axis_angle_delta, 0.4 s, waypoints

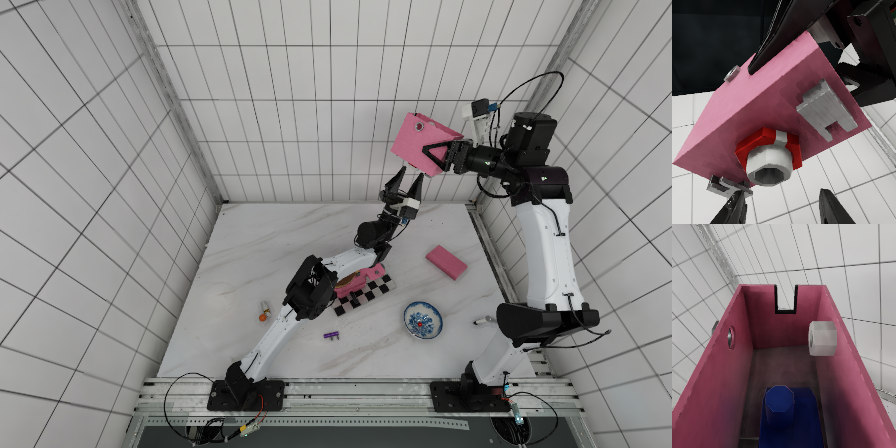R 428 -170 507, 64 74 -19, 65 -66 -37, 63. L 438 -138 422, 41 -36 84, -16 -93 -32, 45. Camera -119 57 882, 64 1 -76, 0 -100 0

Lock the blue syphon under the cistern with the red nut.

right position: 0.3 -0.1 1.8; rotation: 0.06 -1.00 -0.06 5.1; gripper: 2.1
left position: -0.7 7.4 2.7; rotation: -0.43 0.67 0.60 7.3; gripper: 4.4
